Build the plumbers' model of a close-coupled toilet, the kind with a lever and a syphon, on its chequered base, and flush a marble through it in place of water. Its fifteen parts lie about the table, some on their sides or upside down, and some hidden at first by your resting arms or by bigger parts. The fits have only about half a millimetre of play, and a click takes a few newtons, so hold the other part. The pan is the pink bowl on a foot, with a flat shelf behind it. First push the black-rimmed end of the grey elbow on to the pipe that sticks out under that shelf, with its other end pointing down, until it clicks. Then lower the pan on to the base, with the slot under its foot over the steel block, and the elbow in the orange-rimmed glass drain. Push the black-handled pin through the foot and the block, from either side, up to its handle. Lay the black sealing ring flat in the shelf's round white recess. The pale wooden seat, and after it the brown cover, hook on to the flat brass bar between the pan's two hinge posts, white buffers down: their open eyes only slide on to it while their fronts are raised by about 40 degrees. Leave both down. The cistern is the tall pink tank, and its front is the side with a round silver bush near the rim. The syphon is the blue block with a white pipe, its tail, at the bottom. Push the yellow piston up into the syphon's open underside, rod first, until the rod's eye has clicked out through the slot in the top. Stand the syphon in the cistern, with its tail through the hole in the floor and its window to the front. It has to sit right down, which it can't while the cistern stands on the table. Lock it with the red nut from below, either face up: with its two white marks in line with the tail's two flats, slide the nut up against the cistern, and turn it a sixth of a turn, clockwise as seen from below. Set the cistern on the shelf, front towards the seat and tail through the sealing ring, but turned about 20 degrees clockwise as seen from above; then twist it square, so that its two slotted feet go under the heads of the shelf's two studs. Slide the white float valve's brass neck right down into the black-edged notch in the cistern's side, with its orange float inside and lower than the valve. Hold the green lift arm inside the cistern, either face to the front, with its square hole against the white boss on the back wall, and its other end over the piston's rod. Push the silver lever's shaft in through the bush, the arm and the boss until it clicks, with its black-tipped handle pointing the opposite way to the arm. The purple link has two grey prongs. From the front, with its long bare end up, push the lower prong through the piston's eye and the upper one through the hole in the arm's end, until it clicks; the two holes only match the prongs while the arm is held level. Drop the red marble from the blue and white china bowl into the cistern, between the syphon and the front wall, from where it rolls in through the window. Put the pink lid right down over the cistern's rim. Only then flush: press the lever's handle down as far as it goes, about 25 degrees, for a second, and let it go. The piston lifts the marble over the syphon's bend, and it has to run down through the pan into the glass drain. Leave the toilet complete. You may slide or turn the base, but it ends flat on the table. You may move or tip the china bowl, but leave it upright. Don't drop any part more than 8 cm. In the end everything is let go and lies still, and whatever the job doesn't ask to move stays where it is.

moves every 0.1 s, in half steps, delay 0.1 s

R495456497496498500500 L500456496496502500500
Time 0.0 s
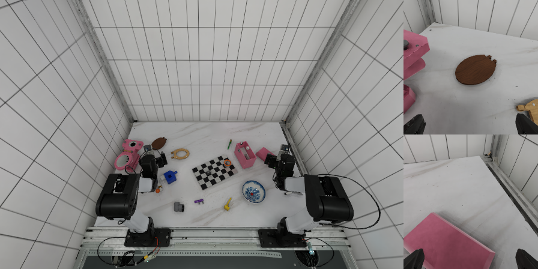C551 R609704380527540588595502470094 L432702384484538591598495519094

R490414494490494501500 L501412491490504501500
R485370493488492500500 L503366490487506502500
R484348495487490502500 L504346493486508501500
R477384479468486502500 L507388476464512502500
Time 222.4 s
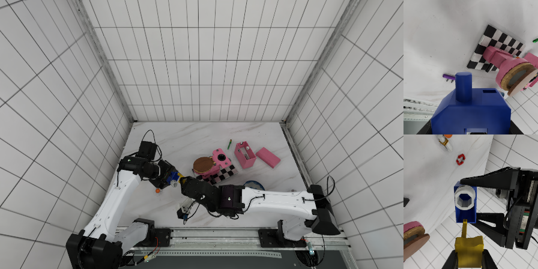C551 R485663325440551561435424500025 L470679336551583524549449571060

R482532515 L507498492
R482532515 L507498492
R482532515 L507498492
R486528512 L507498492
R487528511 L510496492499504495490
R488528512 L511496493499504495490
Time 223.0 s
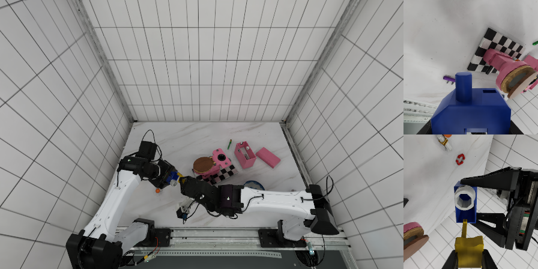C551 R484664325440551561435424499025 L469679336549583525548450572060

R494518499499496497490 L511496493499504495490
R498508487500496496490 L511494493499504495490
R503504483 L511496493499506495490
R506502478 L511496493499504495490
R508500479 L510496495500504496490
R506500483 L507496497
R501502482 L503496499
R498504480
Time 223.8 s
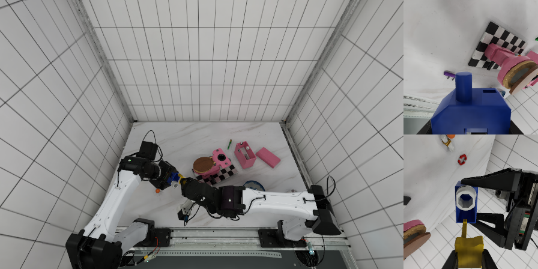C551 R486663323440552561434425498025 L470679334552583523549450572060

R495508481
R493510480495496501490 L498500503
R492510481495496501490 L497500505
R493512484495496501490 L497500505
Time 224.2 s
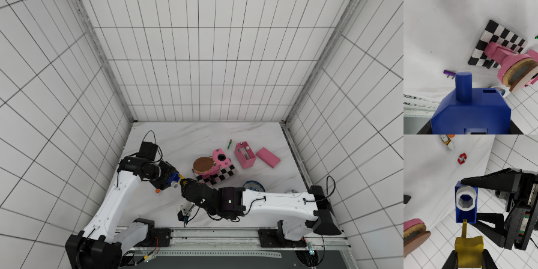C551 R486663323441551562433425498025 L471679334552582522549450571060

R493510484496496500490 L497500505
R494510487496496500490 L496502507
R496510488 L489506510501496505490
R496510488 L487508511502496508490
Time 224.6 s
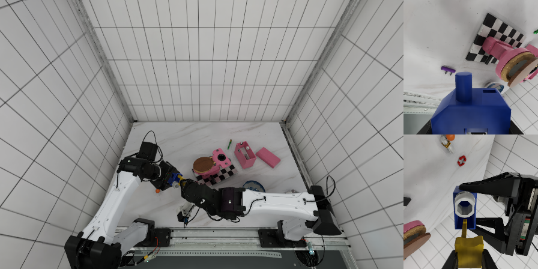C551 R485663322440552561434425498025 L472678333555581522548448570060

R495510490 L487508511502496508490
R498508492 L488510509500496507490
R498508496 L489508507500496507490
R500508500 L492506505
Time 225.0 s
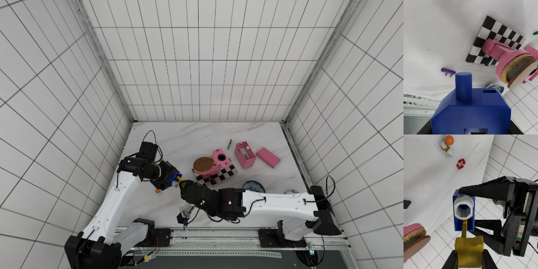C551 R485663321439552560434425498025 L472678334554581523549448570060

R500508500 L493506503
R500508500 L497504501
R500506500
R502504501
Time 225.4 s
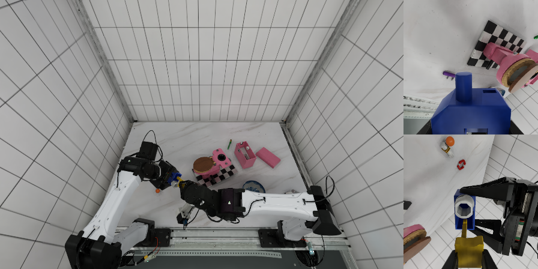C551 R484664321439552560434425498025 L471679334552582523549449570060

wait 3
R502504504500502500490
R501506510
R500508512
R499508513
R498510515
R497510517
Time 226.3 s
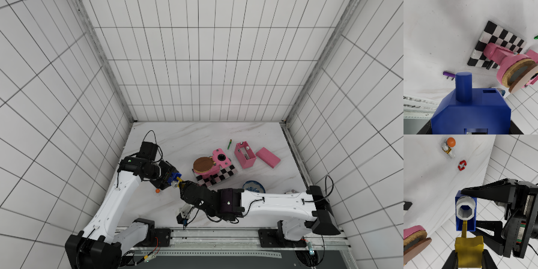C551 R484665321439553559434425499025 L471679334552582523549449570060

R497508521
R496510526
R496510526
R496510526
